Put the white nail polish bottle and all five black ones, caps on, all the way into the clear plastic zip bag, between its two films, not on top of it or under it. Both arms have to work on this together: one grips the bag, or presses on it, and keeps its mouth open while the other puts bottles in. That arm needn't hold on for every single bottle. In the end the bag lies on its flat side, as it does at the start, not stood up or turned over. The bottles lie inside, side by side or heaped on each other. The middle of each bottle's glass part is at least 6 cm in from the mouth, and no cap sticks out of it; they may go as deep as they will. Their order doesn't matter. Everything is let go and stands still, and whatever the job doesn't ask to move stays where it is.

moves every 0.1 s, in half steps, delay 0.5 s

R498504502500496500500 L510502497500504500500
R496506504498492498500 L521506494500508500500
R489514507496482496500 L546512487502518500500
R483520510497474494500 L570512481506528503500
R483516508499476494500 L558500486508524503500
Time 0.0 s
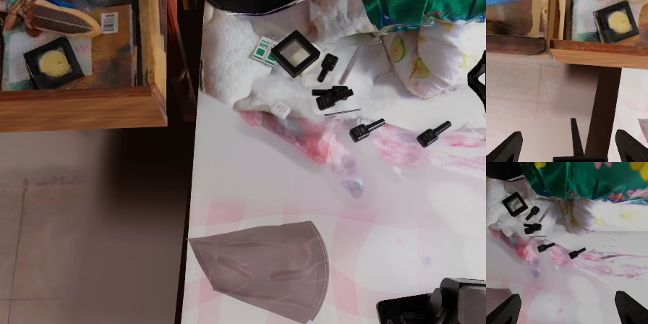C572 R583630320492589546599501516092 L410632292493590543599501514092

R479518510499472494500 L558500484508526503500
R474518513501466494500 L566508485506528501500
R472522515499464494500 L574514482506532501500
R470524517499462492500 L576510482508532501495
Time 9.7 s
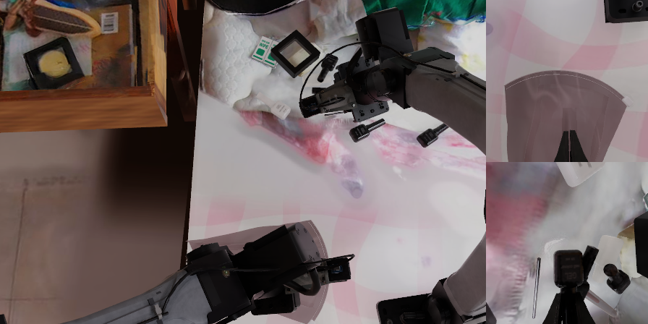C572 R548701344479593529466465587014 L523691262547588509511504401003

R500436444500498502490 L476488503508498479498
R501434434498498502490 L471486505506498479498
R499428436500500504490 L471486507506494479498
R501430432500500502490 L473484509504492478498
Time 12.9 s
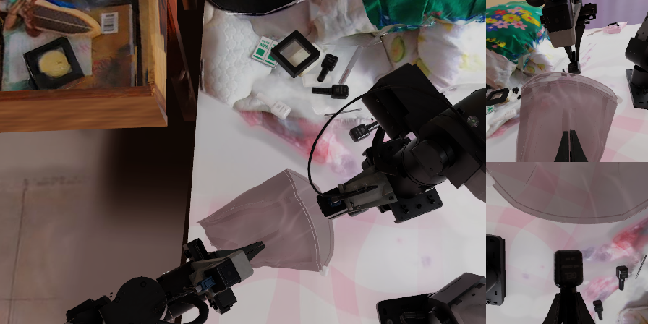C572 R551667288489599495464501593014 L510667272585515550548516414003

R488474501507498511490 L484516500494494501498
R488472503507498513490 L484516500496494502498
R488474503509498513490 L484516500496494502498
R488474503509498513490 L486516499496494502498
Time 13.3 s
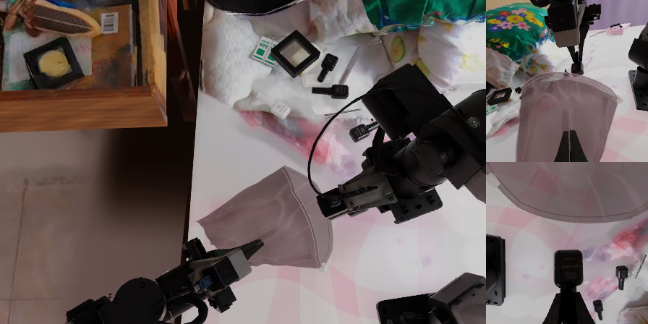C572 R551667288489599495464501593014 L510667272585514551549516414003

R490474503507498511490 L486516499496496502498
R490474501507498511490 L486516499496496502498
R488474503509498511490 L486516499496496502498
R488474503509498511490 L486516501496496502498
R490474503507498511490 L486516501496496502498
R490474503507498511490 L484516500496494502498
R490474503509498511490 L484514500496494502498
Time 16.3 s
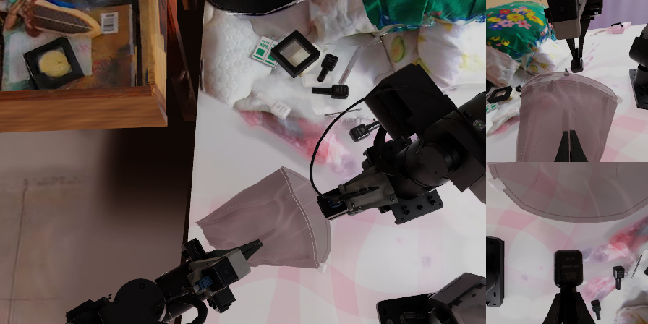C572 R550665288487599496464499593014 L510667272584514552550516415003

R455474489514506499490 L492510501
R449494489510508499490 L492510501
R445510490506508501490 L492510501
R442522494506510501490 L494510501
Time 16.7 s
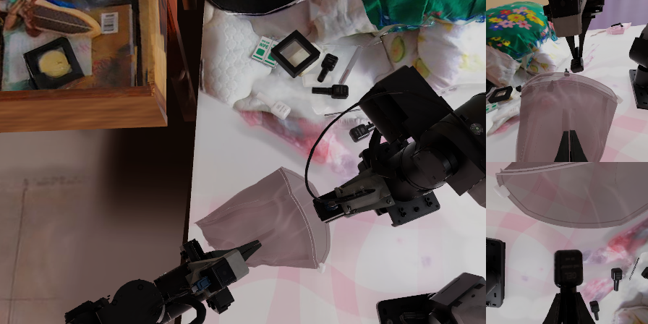C572 R548664287487599497462498593014 L509667272584514552550516415003

R446528492504510500490 L494510501
R457530491502508500490 L496510500
R467532491500508498490 L496510500
R477526490498506500490 L498510500
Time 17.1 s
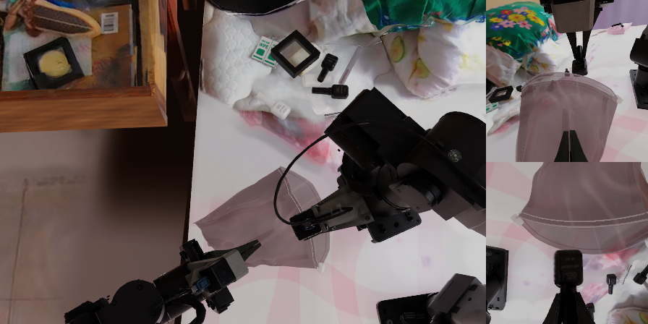C572 R540662283488599501461495592014 L509667272584514552550516415003

R487522491 L498510500
R496516496 L498510500
R500514498 L498510500
R502512498498500498515 L498510500
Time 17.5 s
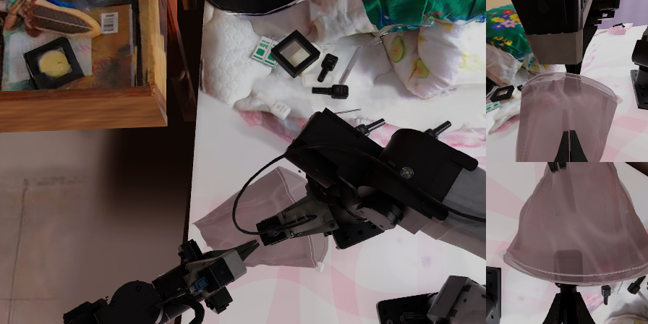C572 R531665282487599504462491592014 L509667272584514553551516415003

R502512498498500498515 L498510500
R502512498498500498511 L498510500
R502512498 L498508500
R502512498 L498508500
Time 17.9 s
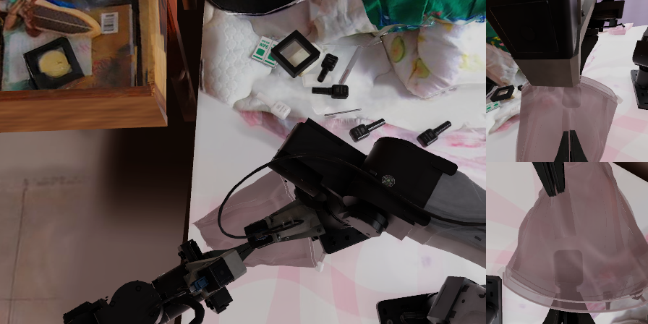C572 R528667281487599504464491593014 L509667272584514553551515415003

R502512498 L498508500
R508506501 L498508500
R516500504 L498506500
R533490509 L498508500
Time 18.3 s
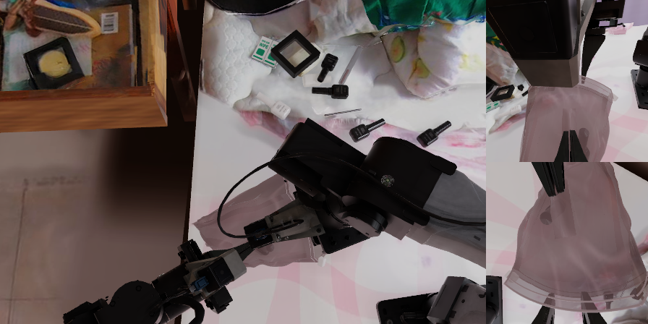C572 R528667281487599504465491593027 L508667272584514553551515415003

R551482513 L498508500
R563472517502502502500 L498508500
R565468517501502506500 L498508500
R556476518499510510500 L498508500
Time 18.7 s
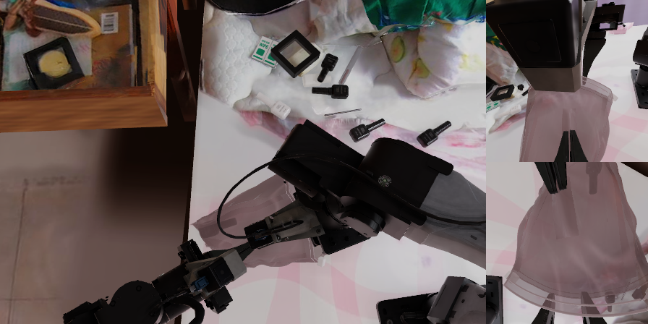C572 R528668281488599504464492593027 L508667272584514553551515415003

R546484517497518512500 L498508500
R537492514497528512500 L498506500
R531496511495536514500 L500506498
R529498513494542515500 L500506498
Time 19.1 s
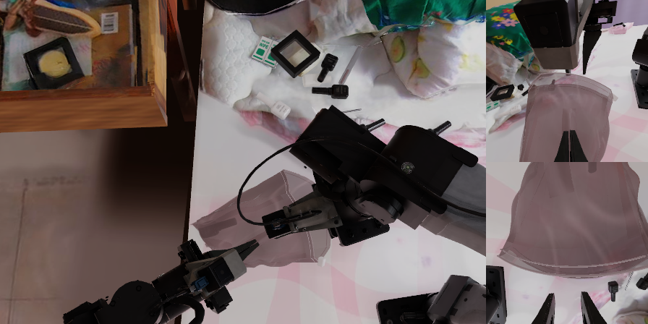C572 R536666284490599503468493595027 L508667272584514553551515415003

R524498517496548518500 L500506498
R522498516498550518500 L498506500
R522498516498550520500 L498506500
R524498517498550520500 L498506500
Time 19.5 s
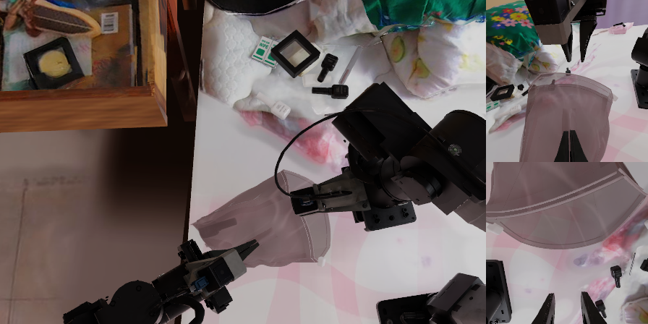C572 R544665287487599504481494598027 L508667272584514553551515415003

R524500517500550518500 L500506498
R522500516500550518500 L500506498
R524500519500552518500 L500506498
R524500519502552518508 L498506500
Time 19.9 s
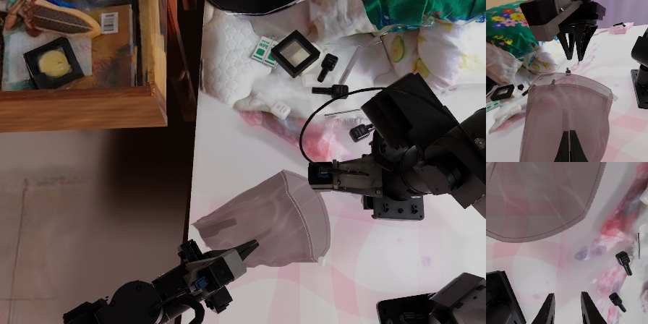C572 R548666291482598506506495600027 L508667272584514553551515415003

R524500519502552518508 L498506500
R524500519504552519514 L500506500
R526500519504554519511 L500506498
R526500519506554517511 L500506498
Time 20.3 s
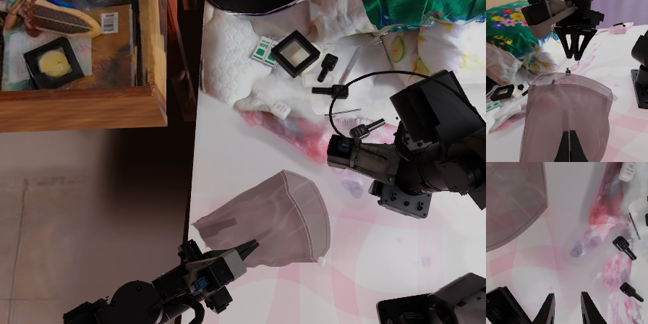C572 R552668294478597512532496595027 L508667272584514553551515415003

R526500519506554517506 L498506500
R528502519507554515500 L498506500
R532504521507556513500 L498506500
R536504522509556511500 L500506498
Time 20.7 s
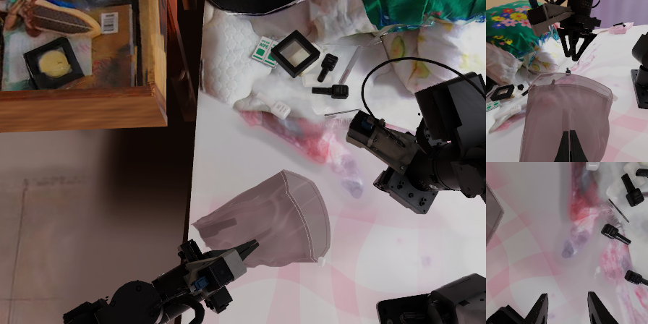C572 R556670298475595520556497583042 L508667272584514553551515415003

R538504522509558511500 L500506498
R540504522511558509500 L500506500
R540504524511558509500 L498506500
R542504524511558507500 L498506500
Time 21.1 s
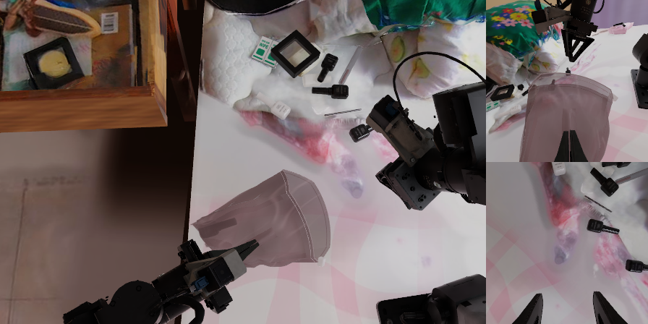C572 R559671302474592530576500565050 L508667272584514553551515415003

R542506524511560507500 L500506498
R544506525514560505500 L500506498
R546506523514560503500 L500506500
R546504523516560504500 L498506500
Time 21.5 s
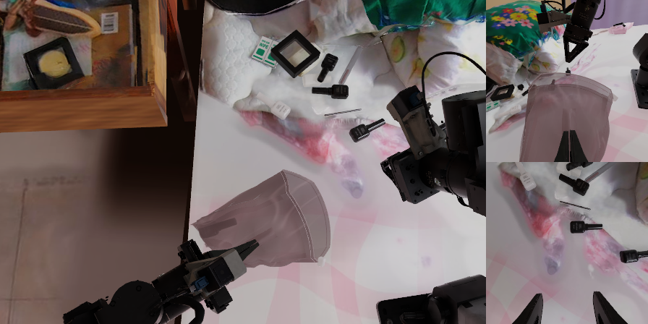C572 R563673306478589541590502543050 L508667272584514553551515415003

R546504523516560502500 L500506500
R544502523516560502500 L500506498
R544504523516560500500 L500506498
R544508523514560497500 L498506500
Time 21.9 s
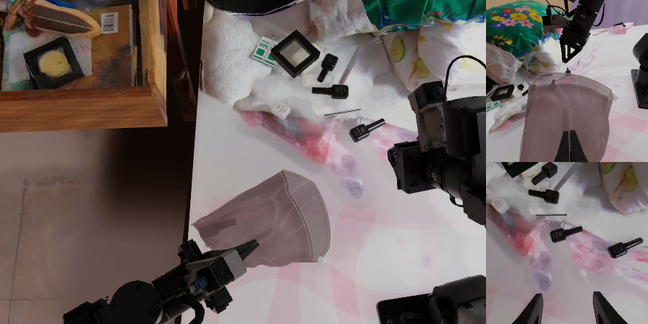C572 R567676310487586550598504518050 L508667272584514553551515415003

R544510519514558497500 L498506500
R546508521515558495500 L500506500
R546508521517560496500 L500506498
R546508521517560494500 L500506500
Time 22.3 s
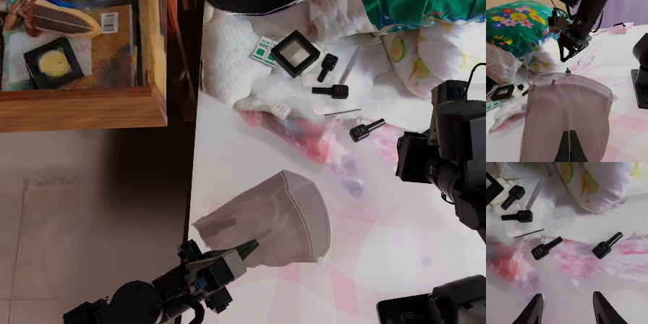C572 R572677314501582558599506490050 L508667272584514553551515415003

R546506519517560492500 L498506500
R548502519517560492500 L498506500
R546496523521558490500 L500506498
R541488530525556491500 L500506498
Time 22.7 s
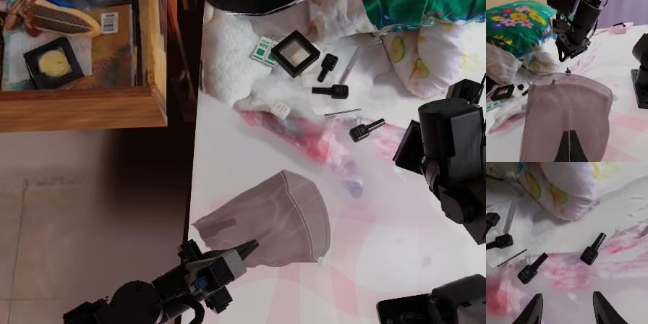C572 R576680318517578560593507465050 L508667272584514553551515415003

R534480536527552491500 L500506498
R527470535527542493500 L498506500
R519470532525532495500 L498506500
R515474530523524496500 L500506500
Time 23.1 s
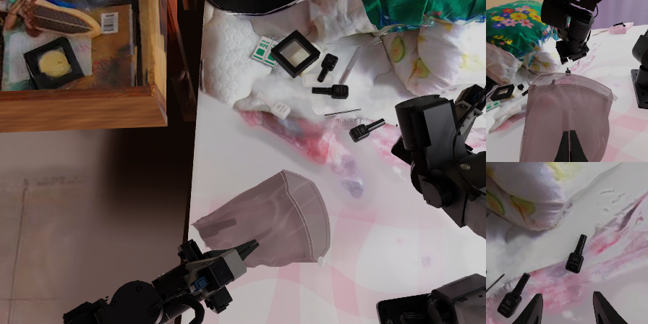C572 R582685319535576554581504441050 L508668272584514553551515415003

R511480527519520496500 L500506498
R511480525517518494500 L500506498
R509480525517514496500 L498506500
R507482527517512496500 L498506500
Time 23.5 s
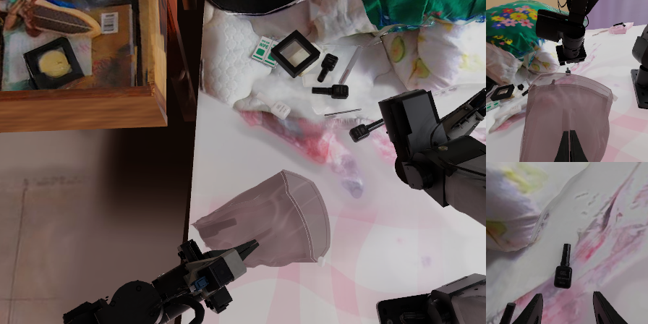C572 R586689321550572548566504425050 L508668272584514553551515415003

R506480523513508495500 L500506500
R506478519511506495500 L500506498
R504474519511506495500 L500506498
R504472519511504495500 L500506500
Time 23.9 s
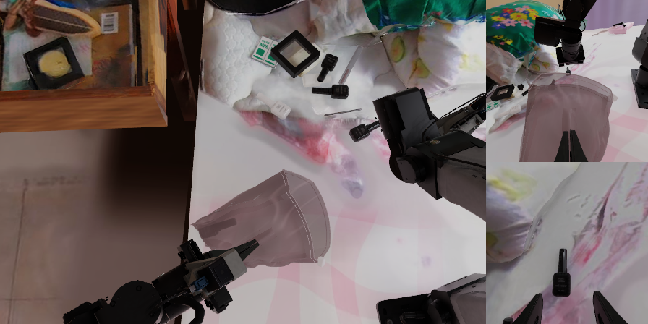C572 R588690322555570546559506420050 L508668272584514553551515415003

R504474521511504495500 L498506500
R504472519511504495500 L498506500
R504472519511504495500 L500506500
R504472521511502495500 L500506498
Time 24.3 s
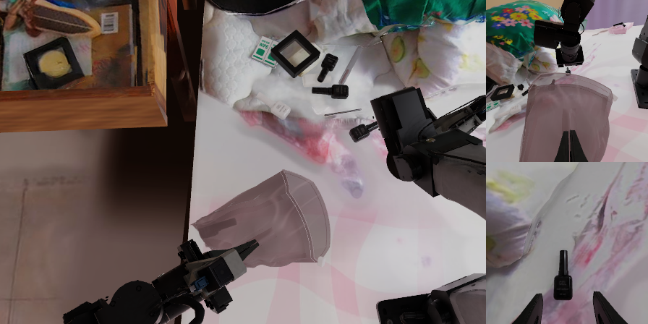C572 R588691322556569545557507418050 L508668272584514553551515415003

R502474520509502495500 L500506498
R502474518509502495500 L500506500
R504474519509502495500 L498506500
R504474519509502495500 L500506500
R504474519509502495500 L500506498
R504474519509502495500 L500506498
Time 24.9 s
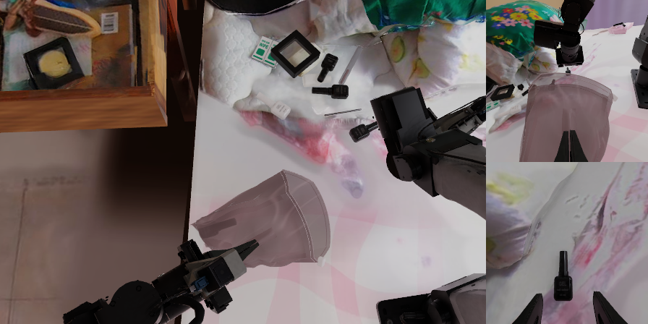C572 R588691323556569546557508418050 L508668272584514553551515415003

R504474519509502495500 L498506500
R502476516509502495500 L498506500
R503482512506502497500 L500506500
R501490506 L500506498
R500492504 L500506500
R500494504 L498506500
R500494504 L498506500
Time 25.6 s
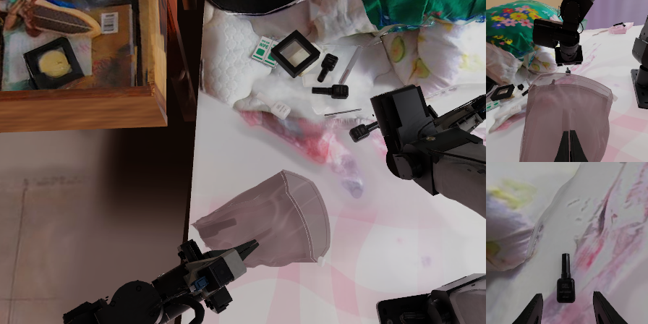C572 R588690324557567547556509418050 L508668272584514553551515415003

R500494504 L500506498
R500494504 L500506498
R500494504 L500506500
R500494504 L498506500
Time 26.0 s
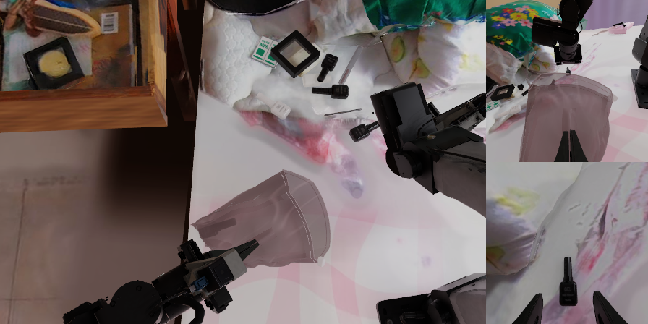C572 R589689324558566547556510418050 L508668272584514553551515415003

R500496502 L500506500
L500506498
L500506498
L500506500
R498504502498500500500 L498506500
R498510502 L500506500
R498528502494500501500 L500506498
R496544502490500501500 L500506498
R496558498484500500500 L500506500
R496562496484500502500 L498506500
R496558496485500505500 L498506500
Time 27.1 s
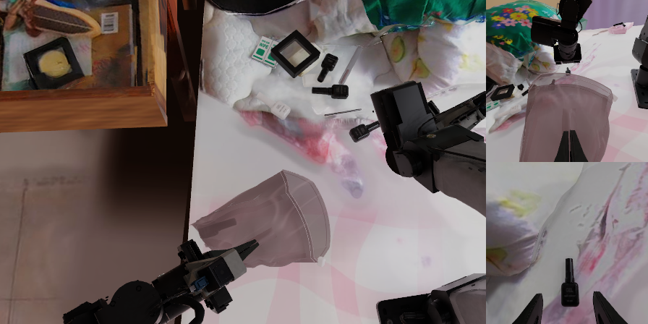C572 R589688325558566548556510418050 L508668272584514553551515415003

R496554496485500505500 L500506500
R499550494485500505500 L500506498
R499544494487500505500 L500506498
R500532496492500503500 L500506500
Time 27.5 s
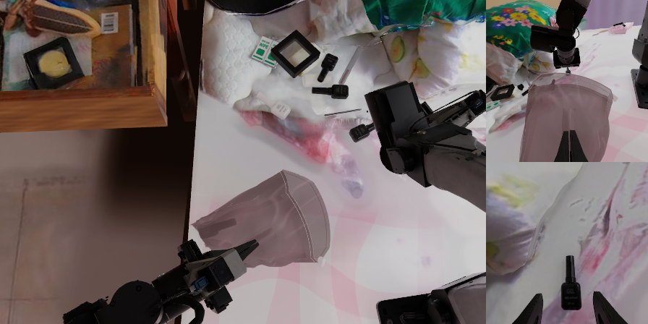C572 R588694326559567545556506417050 L508668272584514553551515415003

R500524496494500503500 L500506500
R501518494494500503500 L500506500
R503516492494500503500 L500506500
R503516494494502503460 L500506500
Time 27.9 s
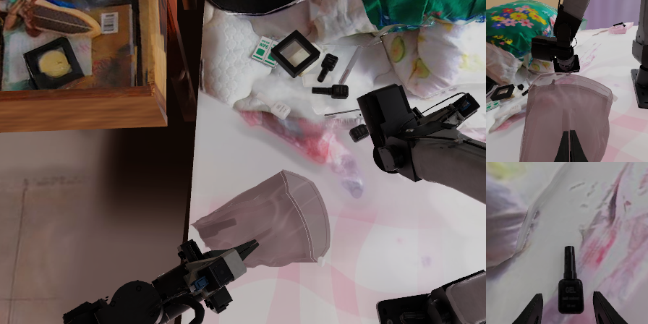C572 R587701326559569541556501417050 L508668272584514553551515415003

R503516494494502503460 L500506498
R503514494494500503471 L500506498
R503514492494500503476 L500506500
R503514492494500503476 L498506500
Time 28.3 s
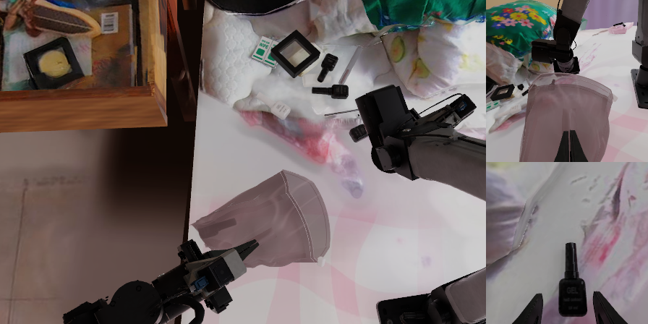C572 R587703326559570541556501417050 L508668272584514553551515415003

R503514492494500503476 L500506500
R501506490496500504490 L500506498
R499498490498500502490 L500506498
R495476487504500502490 L500506500
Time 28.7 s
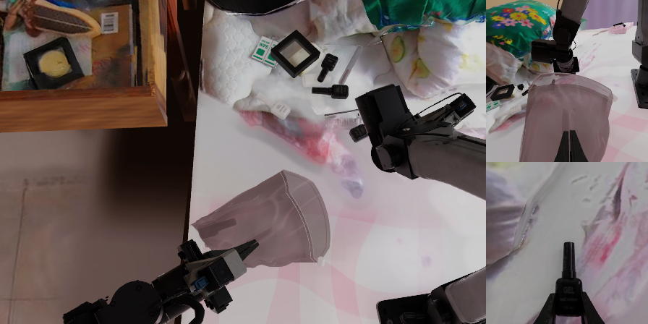C572 R587703326559570541556501417025 L508668272584514553551515415003

R492454485510498503490 L500506500
R485438486514492503490 L500506500
R482438482514486501490 L500506500
R485456472504474498490 L500506500
R486472462496464496490 L500506498
R486486458489454493490 L500506498
R478492462485448492490 L500506500
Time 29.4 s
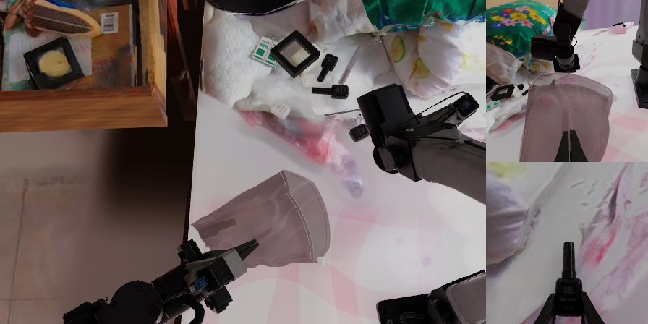C572 R586698326557570543557503418024 L508668272584514553551515415003

R474498461483444492490 L498506500
R472502463483442492490 L500506500
R470504463483442492490 L500506498
R468504464483440492490 L500506498
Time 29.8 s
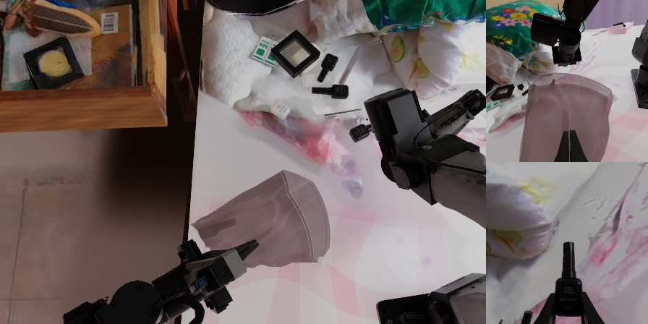C572 R583687325551566555566511426024 L508668272584514553551515415003

R468508464483440490490 L500506500
R468510460483440490490 L498506500
R468514460481440490490 L500506500
R468514460483440490490 L500506498
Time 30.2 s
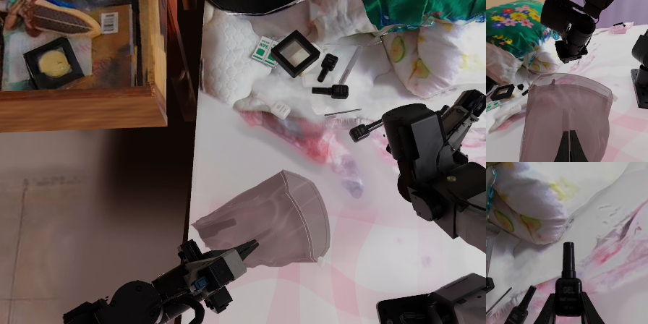C572 R580682321538566565582509444024 L508668272584514553551515415003

R468514462485440490490 L500506498
R468514462485440492490 L500506498
R466514462485440492490 L500506500
R464512464487438493490 L500506500
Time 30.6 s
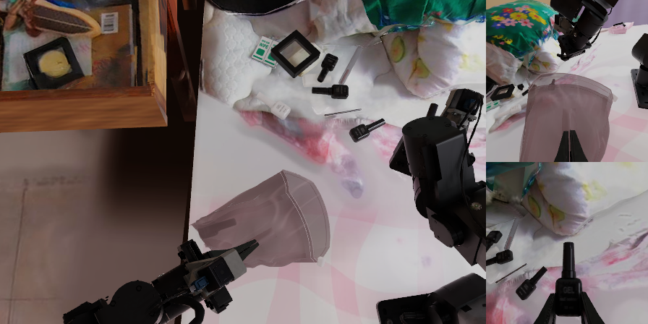C572 R576678318521566572594505467024 L508668272584514553551515415003

R459504466490438495490 L500506500
R457498467492436495490 L500506498
R455492469494436495490 L500506498
R453482473498436498490 L500506500
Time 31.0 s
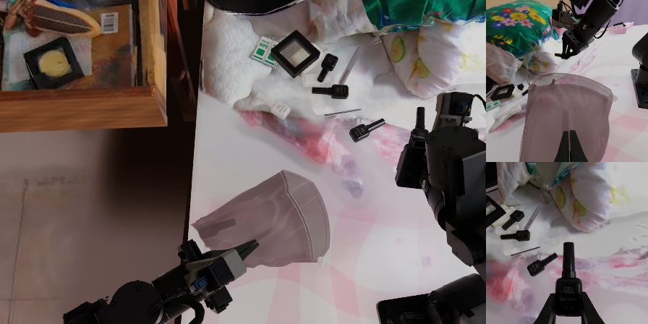C572 R572675314505568573600500493024 L508668272584515553551515415003

R452474475502436500490 L498506500
R452472475502436500490 L500506500
R453472473502436500490 L500506498
R451472473504436502490 L500506498
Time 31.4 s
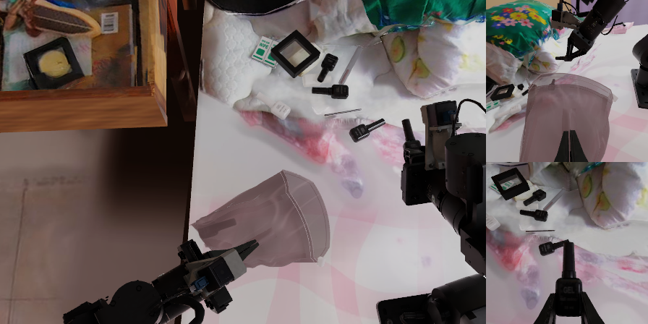C572 R570675309491573568598495519024 L508668272584515553551515415003

R453472473504436502490 L500506500
R453476471502434502490 L500506500
R453474471504434502490 L500506498
R451472471506434505490 L500506498
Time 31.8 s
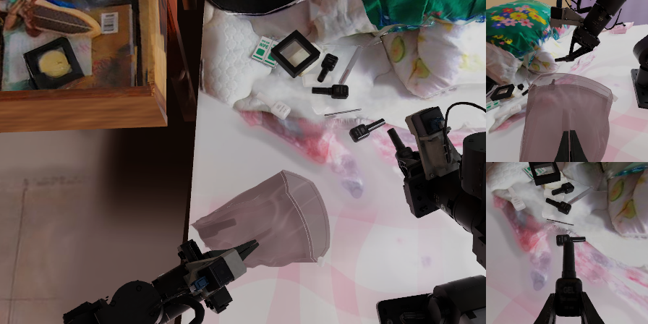C572 R566673305476575562590492544024 L508668272584515553551515415003

R453472471508436505490 L498506500
R453472471508436505490 L498506500
R455472471508438505490 L500506500
R457472471507438507490 L500506498
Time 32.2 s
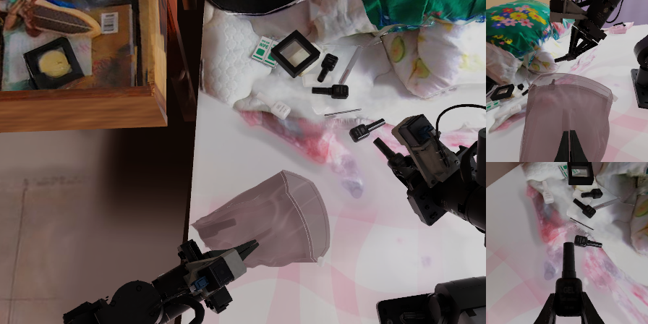C572 R562670302463576553575491566024 L508668272584515553551515415003

R459472474507442509490 L500504498
R462474476507448509490 L500504500
R466476478507454511490 L500504500
R472480483505468511490 L500504498
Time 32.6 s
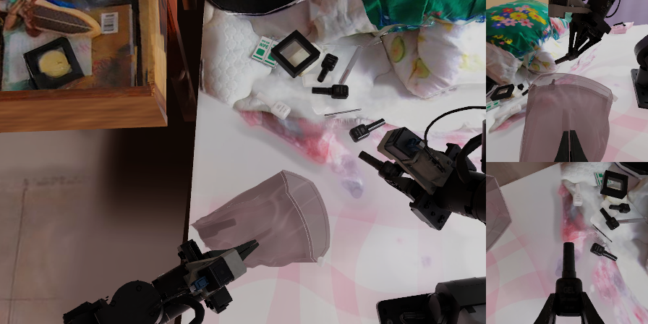C572 R558668298451578540553489584024 L508668272584515553551515415003

R472482483505470511490 L500504498
R472482481503470510490 L500506500
R472482479501468512490 L498504500
R472482481501470512490 L500504500
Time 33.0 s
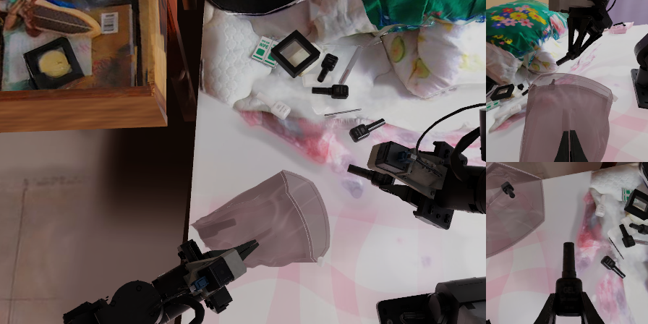C572 R554665295444578528530488595024 L508668272584515553551515415003

R472482483501474512490 L500504500
R473484485501480512490 L500504498
R477486486499486512490 L500504498
R479488486497488514490 L500504498
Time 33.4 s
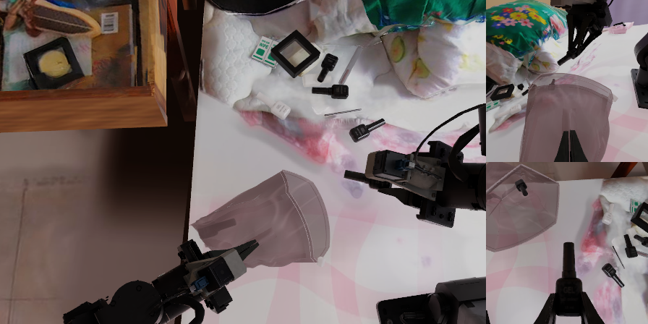C572 R553664293442578523519486597024 L508668272584515553551515415003

R481488488497490514490 L500504500
R481488488497492514490 L498504500
R481488488497494514490 L498504500
R481488488497494514490 L500504500
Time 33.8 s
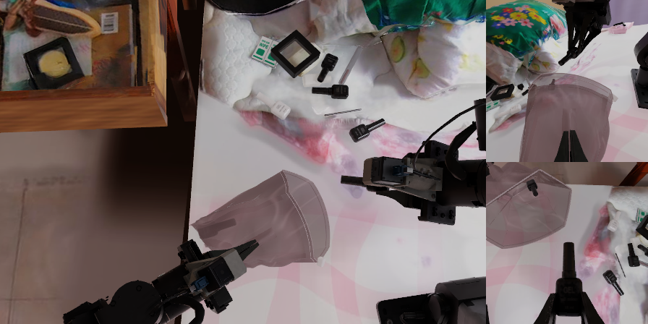C572 R552663293441578519510484598024 L508668272584515553551515415003

R481488488497494514490 L500504498
R481488488497494512490 L500504498
R481488488497494512490 L500504500
R483488488497494512490 L500504500
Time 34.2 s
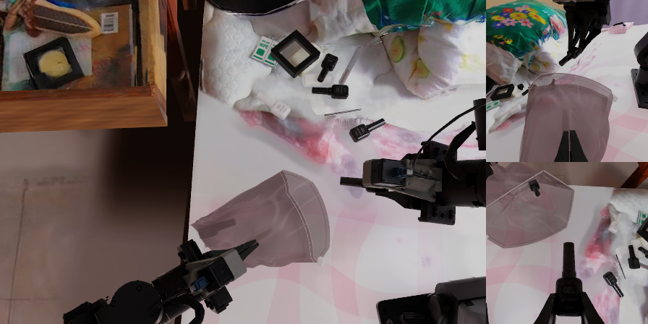C572 R552663292440578518508484598024 L508668272584515553551515415003

R483488490497494514490 L500504500
R483488490497494512490 L500504500
R483488490497494512490 L500504500
R483488490497494514490 L500504500
R483488490497494512490 L498504500
R483488490497494512490 L500504500
R483488490497494514490
R483488490497494514490 L500504500
R483488490497494512490 L500504500
R483488490497494512490 L500504500
R485488490497494512490 L500504498
R485488490497494512490 L500504498
R483490490497494512490 L500504500
R483490490495496512490 L500504500
R479490488495494514490 L500504500
R475490487495494514490 L500504500
R461492484494494515490 L500504500
R450494483494496515490 L500504500
R438502475490498515490
R433512465487500513490 L500504498
R434528457481504510490 L500504498
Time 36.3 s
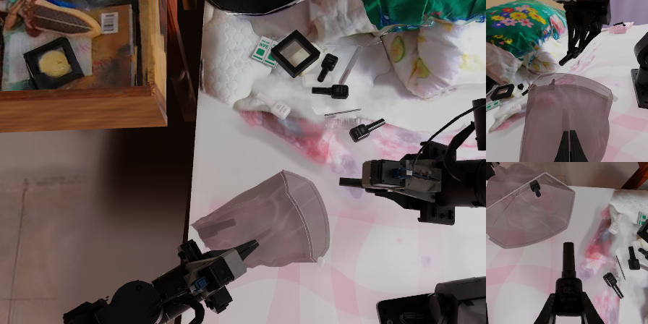C572 R551663292440578517507484598024 L508668272584515553551515415003

R436536455479506506490
R444542460477508504490 L498504500
R450546463478510500490
R461548468480510500490
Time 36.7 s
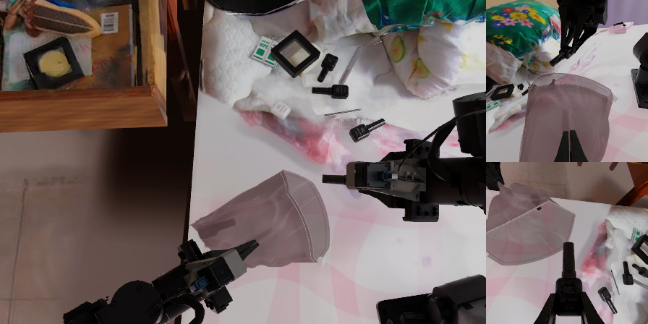C572 R543660293436574519503478597024 L508668272584515553551515415003

R467544470480506500490 L502502496
R475538473482504502490 L503502494
R482532476484502502490 L503502494
R490528477484500502490 L503502494
